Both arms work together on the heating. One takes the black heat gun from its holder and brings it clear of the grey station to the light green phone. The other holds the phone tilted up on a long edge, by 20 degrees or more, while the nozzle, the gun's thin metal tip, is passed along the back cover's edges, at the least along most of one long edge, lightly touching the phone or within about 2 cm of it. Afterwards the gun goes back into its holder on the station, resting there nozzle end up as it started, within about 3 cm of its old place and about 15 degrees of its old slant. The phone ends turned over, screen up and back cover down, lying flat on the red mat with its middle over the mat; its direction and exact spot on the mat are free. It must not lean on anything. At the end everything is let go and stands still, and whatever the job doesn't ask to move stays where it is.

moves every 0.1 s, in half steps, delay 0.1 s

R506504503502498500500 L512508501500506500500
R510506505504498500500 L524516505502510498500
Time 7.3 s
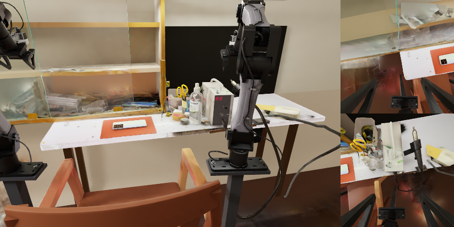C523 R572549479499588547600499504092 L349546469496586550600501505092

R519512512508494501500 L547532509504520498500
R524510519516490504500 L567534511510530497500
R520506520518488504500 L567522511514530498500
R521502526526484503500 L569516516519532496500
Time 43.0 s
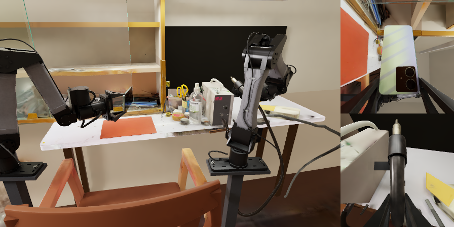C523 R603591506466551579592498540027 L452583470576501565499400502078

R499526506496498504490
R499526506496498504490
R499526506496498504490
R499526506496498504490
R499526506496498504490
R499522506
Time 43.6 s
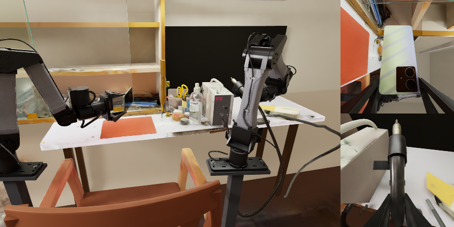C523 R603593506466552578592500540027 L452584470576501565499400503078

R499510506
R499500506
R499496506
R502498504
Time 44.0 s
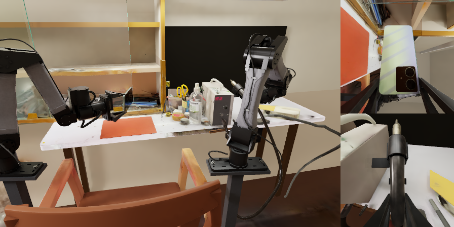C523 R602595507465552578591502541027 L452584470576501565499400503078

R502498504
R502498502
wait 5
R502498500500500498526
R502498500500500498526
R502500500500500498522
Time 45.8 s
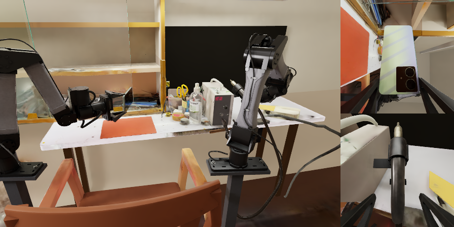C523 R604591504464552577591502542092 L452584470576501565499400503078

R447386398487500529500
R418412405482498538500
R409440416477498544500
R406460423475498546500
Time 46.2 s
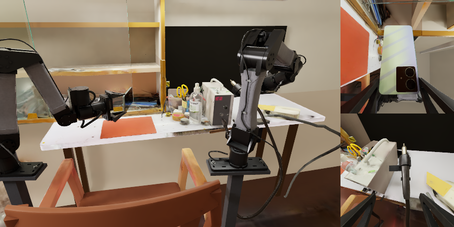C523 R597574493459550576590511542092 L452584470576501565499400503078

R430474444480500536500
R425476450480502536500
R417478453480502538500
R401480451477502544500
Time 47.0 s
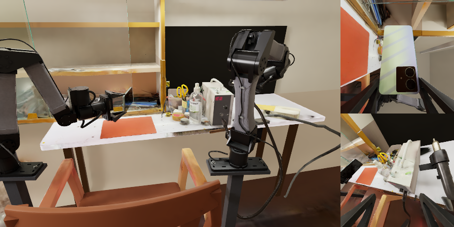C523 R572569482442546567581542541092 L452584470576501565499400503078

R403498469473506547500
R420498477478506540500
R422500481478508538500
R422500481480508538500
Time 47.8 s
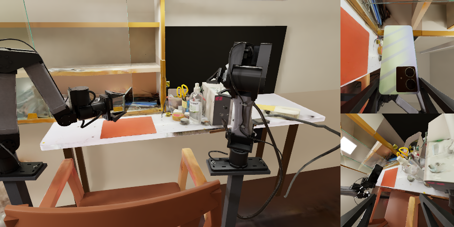C523 R546569476428536559562571532092 L452584470576501565499400503078

R420502493482510534500
R455500505485514525500
R459502512485518523500
R450502515485518523500
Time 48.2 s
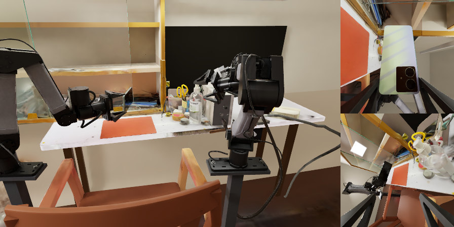C523 R533569473422530555551581528092 L452584470576501565499400503078

R445508508487516523500
R444504514489518525500
R445500522491522525500
R437498521491522527500
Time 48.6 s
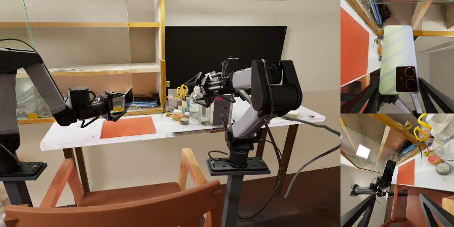C523 R520573470417527549542588522092 L452584470576501565499400503078

R437500525491524529500
R438502530491526529500
R440500532491526529500
R440496534495526530500
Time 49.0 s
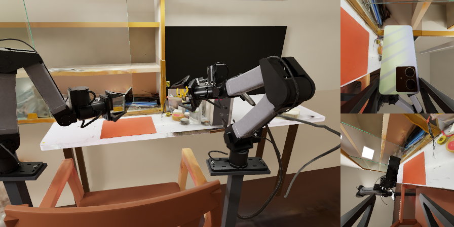C523 R505577469414524546533593514092 L452584470576501565499400503078

R440492534497526532500
R444488534499526532500
R444488534498526534500
R442484534498526534500
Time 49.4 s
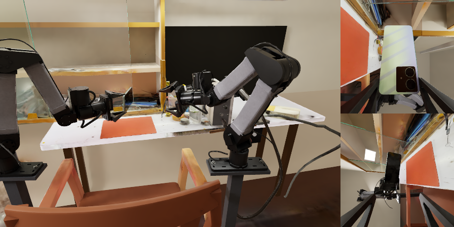C523 R492582469414520546526596507092 L452584470576501565499400503078

R440484532498524536500
R436474535500524536500
R433460543502524538500
R427450546504522541500
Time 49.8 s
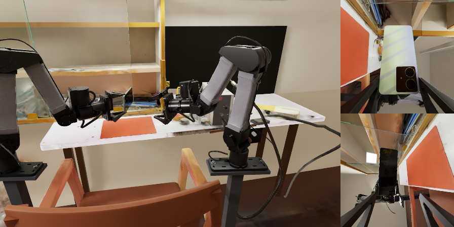C523 R479589469413518547520598499092 L452584470576501565499400503078

R453448541506522537500
R461456542505520531500
R469458541503520526500
R463464542501516524500
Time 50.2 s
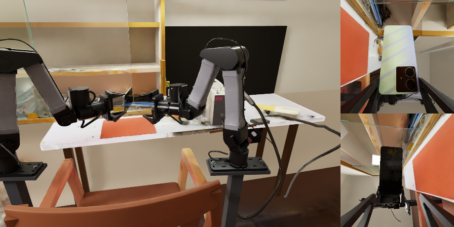C523 R469587473413509549510599499092 L452584470576501565499400503078

R468472537500516520500
R476478532500514518500
R485478529500514516500
R491478527500514514500
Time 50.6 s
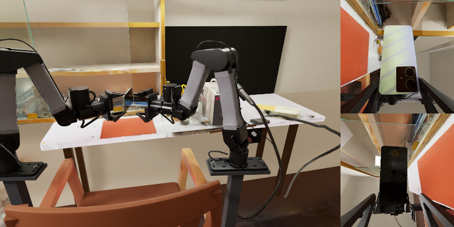C523 R462587475413506550506600499092 L452584470576501565499400503078

R493478527501514512500
R493478527501514512500
R491482527499514512500
R491486527499512510500
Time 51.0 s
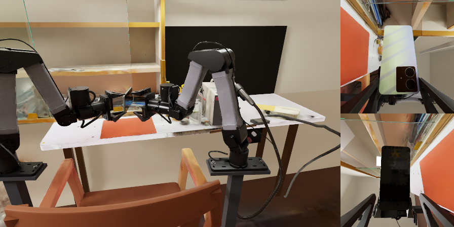C523 R460586477414504550504600499092 L452584470576501565499400503078

R495488524499512510500
R502488522499512508500
R506490519499512508500
R508488519499512508500
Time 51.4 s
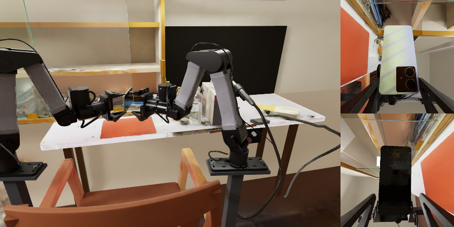C523 R458586477414503550504600499092 L452584470576501565499400503078

R506488519499512508500
R506488519499512508500
R506488517499512508500
R505488511501508506500
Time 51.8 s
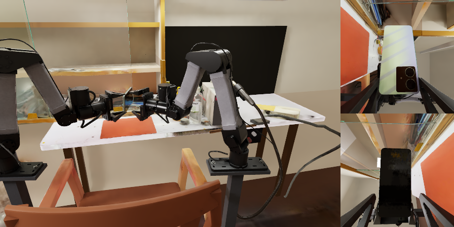C523 R459585479415503553502600498092 L452584470576501565499400503078

R503490506502504504500
R502494502
hold
hold
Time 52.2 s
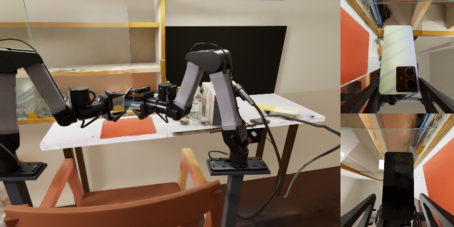C523 R459584480417500555500600499092 L452584470576501565499400503078

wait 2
L507500489500504500490
L514500479500506500490
L517500478500508500490
L519500476500508500490
L515500477500506500490
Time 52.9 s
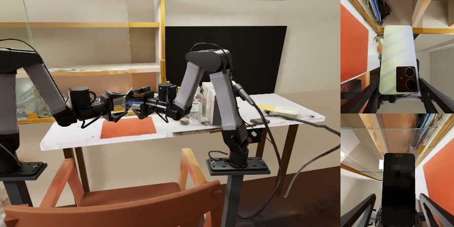C523 R459584480417500555500600499092 L454584468577501563499400503078

L514500479500506500490
L514500479500506500490
L510500485
L510500485500506500490
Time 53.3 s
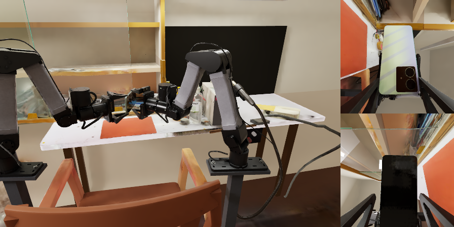C523 R459584480417500555500600499092 L456584465579501561500400503078

L512500483
L510500483
L509500487
L505500492
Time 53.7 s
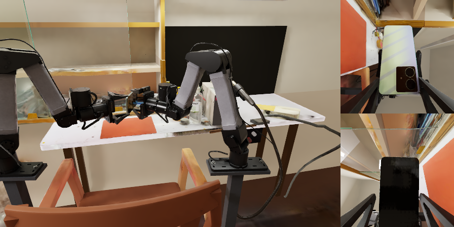C523 R459584480417500555500600499092 L457584463580501559500400503078

L502500496
L502500496
L502500496
hold
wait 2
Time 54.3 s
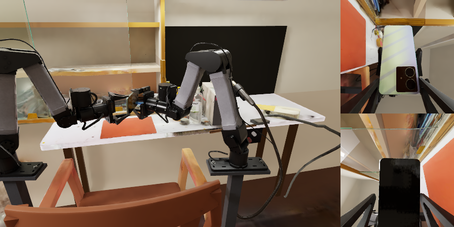C523 R459584480417500555500600499092 L458584462581501559500400503078

hold
hold
R500502500500500500471
R500502500500500500471
R500498500500500500485
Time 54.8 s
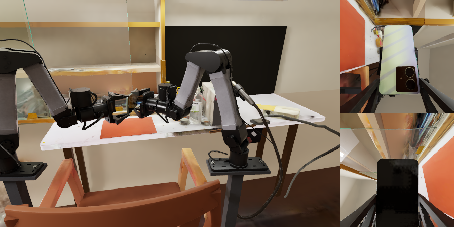C523 R459584480417501555500600499079 L458583462581501559499400502078

R500498500500500500485
R500498500500500502485
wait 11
L498502502500500500514
L498502500500500500514
L500502500500500500513
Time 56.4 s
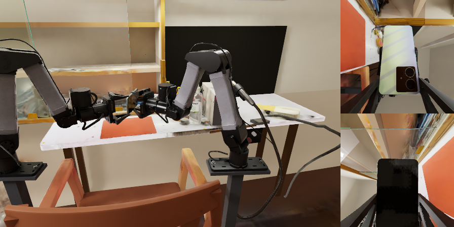C523 R459585480417501555500600498079 L457583463580500560499400502090

R500492498
R500490498 L502504496
R500490500 L502504496
R500490500 L490504497
R500490500 L478504498498500502500
R500490500 L454500497500496502500
R500490500 L432492495500494500500
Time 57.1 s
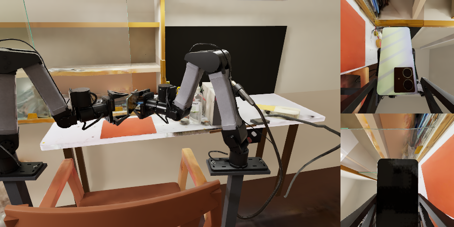C523 R459586480417502555501600498079 L456584462580502560500400503091

R500494500502500496490 L416474499502490496500
R500498502503498492490 L411462500505488492500
R497508506506496479490 L420468497505490492500
R495516508508492467490 L426478496505490494500
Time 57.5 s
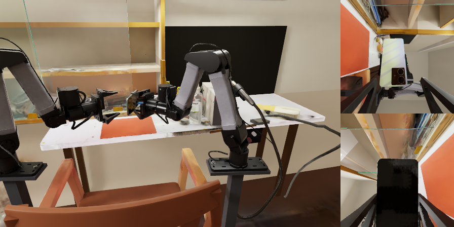C523 R459587480417504555503600497079 L443579463575498566497400501091

R491516509511486457490 L444488496502492496500
R489508513515484453490 L458488497502494496500
R491508513516484449490 L474490497
R491518509516482447490 L480496498
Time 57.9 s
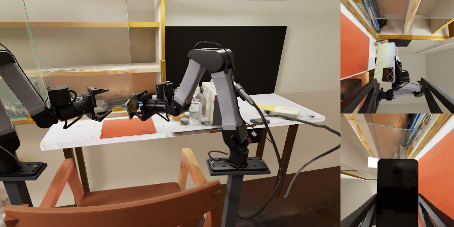C523 R458591482417520552523597501079 L437578463573496568495400499091

R493526505514480443490 L484498496
R497530506512480443490 L486500496
R499526506512480443490 L486498496
R499524506512480443490 L486498496
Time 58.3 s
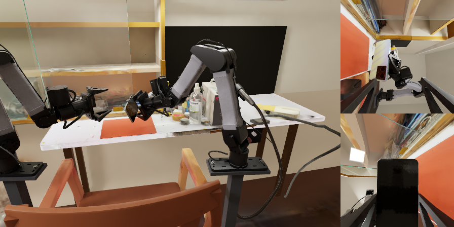C523 R457596484420538547547588507079 L437578463573496569495400499091

R501524506512480443490 L490498497
R503528506510482441490 L496500498
R508540505509482439490
R510552505507484436490
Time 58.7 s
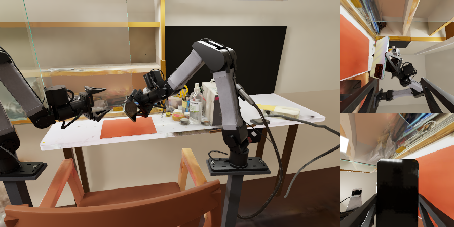C523 R455595486426552543563576517079 L435577463572495569495400499091

R513568505507484432490
R518578502506486430490
R516578498504484428490
R515572496506484430490
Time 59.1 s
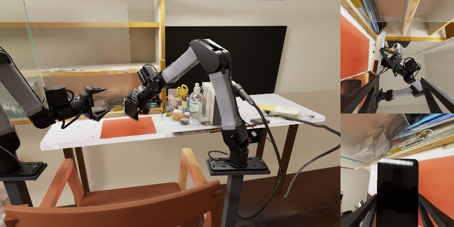C523 R454600489439567542579557524079 L435577463572495569495400499091

R517566496506482430490
R521566494506484430490
R525566497504484428490
R526566497504484428490
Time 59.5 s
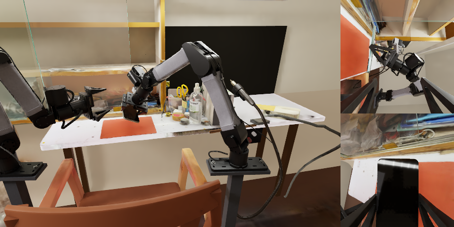C523 R452605492453578542588536531079 L435577463572495569495400499091

R531570493504484430490
R537572490503486434490
R540566488500488442490
R538560486499490452490
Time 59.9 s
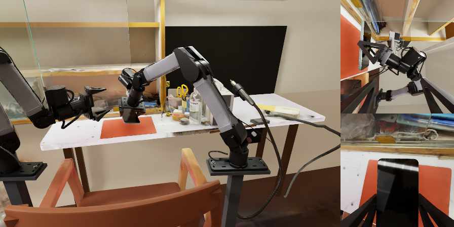C523 R451611493469585543592515537079 L435577463572495569495400499091

R536550488498492462490
R532544487499494468490
R528542487499494470490
R523540488499494472490
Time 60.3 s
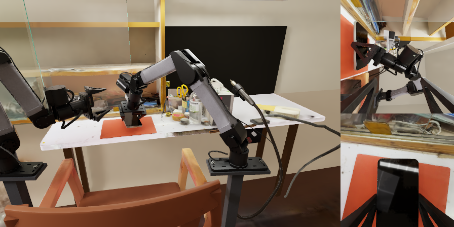C523 R453615493475586543592508539079 L435577462572495569495400499091

R524540486497494474490
R524538486497496475490
R526534487496496477490
R526530487496496477490
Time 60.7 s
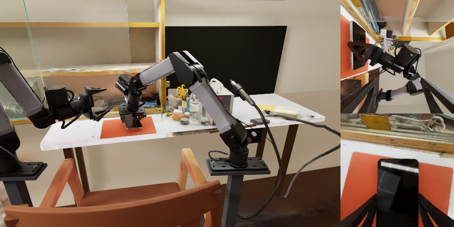C523 R453617493476587543592506539079 L435577462572495569495400499091

R524528486496496477490
R524528486496496477490
R524528486496496477490
R526528485496496477490
R524526484496496479490
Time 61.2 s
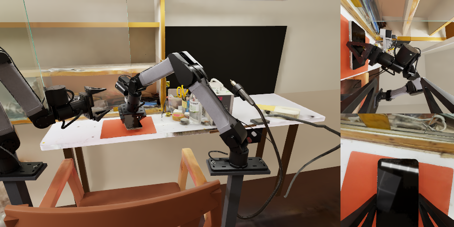C523 R453618493478587543592503540079 L435577462572495569495400499091

R522518486496498483490
R515510492497500490490
R510502497
R506500499
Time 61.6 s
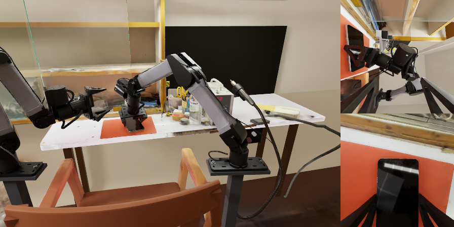C523 R455620492483589542591498541079 L435577462572495569495400499091

R504500498
R504502498
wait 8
R504502498500500500514
R502502498500500500514
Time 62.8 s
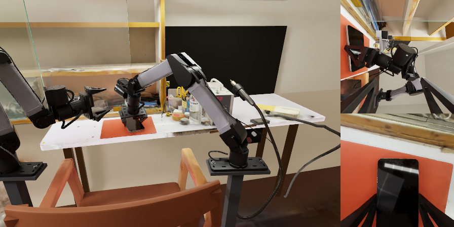C523 R455620492484589542591497541080 L435577462572495569495400499091

R502502498500500500512
R498502496
R498502496
R498502496
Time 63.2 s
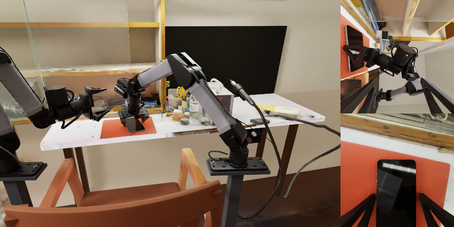C523 R456620492485589543591496540091 L435577462572495569495400499091

R498488496500498504500
R498474496501498506500
R501448494503498510500
R501424494505498513500
R505394490508498517500
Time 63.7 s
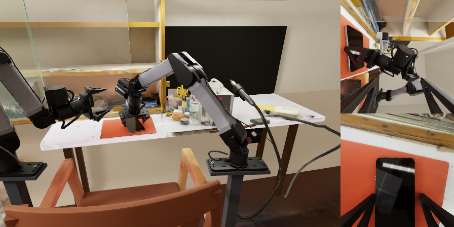C523 R458619491484589543591497540092 L435577462572495569495400499091

R507374487510498521500
R518380480508498519500
R523396476506498517500
R514434481503498510500
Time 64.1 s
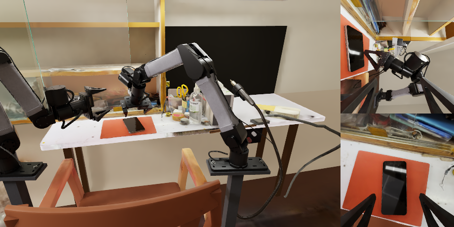C523 R460602489477585548591502540092 L435577462572495569495400499091

R505464487501498506500
R499484494
R499488494
R494484495
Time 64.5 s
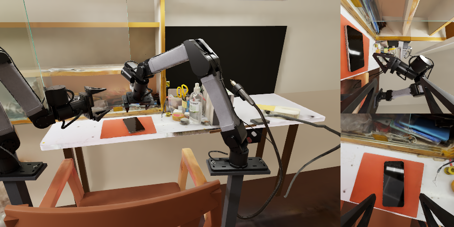C523 R462600488476584548591503540092 L435577462572495569495400499091

R492480495
R492480495
R494482497
R496482498
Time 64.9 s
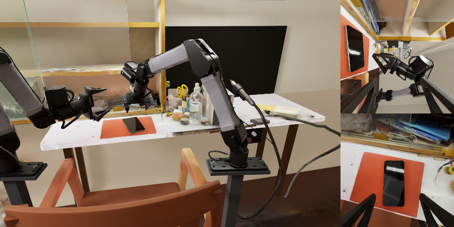C523 R462600488475584548591503541092 L435577462572495569495400499091

R498486500
R498492502
hold
hold
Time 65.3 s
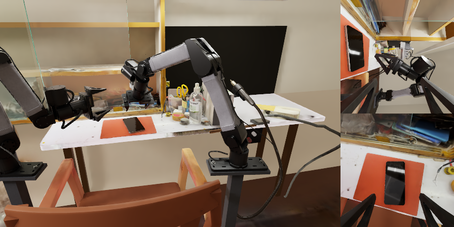C523 R461598487474584548591504541092 L435577462572495569495400499091

hold
R498498502
R498498504
R498498504
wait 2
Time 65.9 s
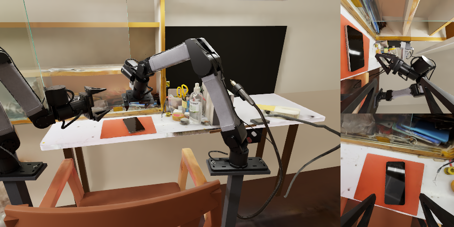C523 R461597487474584548591505541092 L435577462572495569495400499091

R500504500
R500504500
R500504500
R500504500
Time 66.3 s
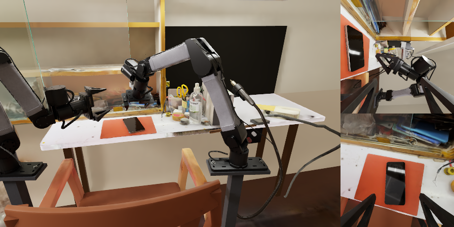C523 R461597487474584548591505541092 L435577462572495569495400499091

R500504500
R500504500
hold
hold
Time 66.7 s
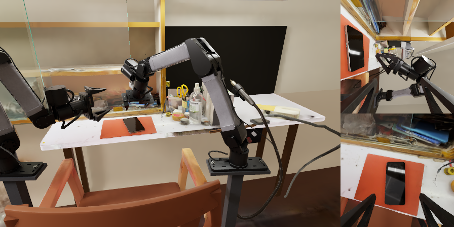C523 R461597487474584548591505541092 L435577462572495569495400499091

R500504500
R500504500
hold
hold
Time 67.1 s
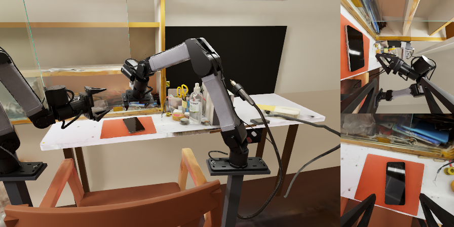C523 R461597487474584548591505541092 L435577462572495569495400499091

done
